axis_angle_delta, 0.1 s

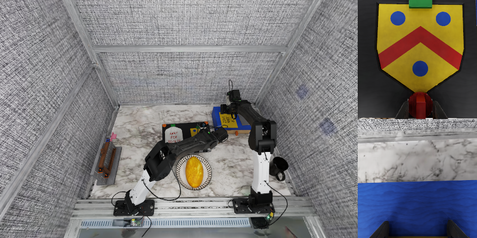R 580 -268 106, 57 -1 -82, -3 -100 -2, 66. L 312 -69 111, 51 2 -86, 7 -100 2, 27. Camera -133 81 889, 63 -1 -77, -1 -100 0

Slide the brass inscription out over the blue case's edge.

right position: -2.5 -0.3 -1.6; rotation: -0.15 0.99 0.00 6.6; gripper: 6.6
left rotation: -0.39 0.88 -0.27 0.1; gripper: 2.8
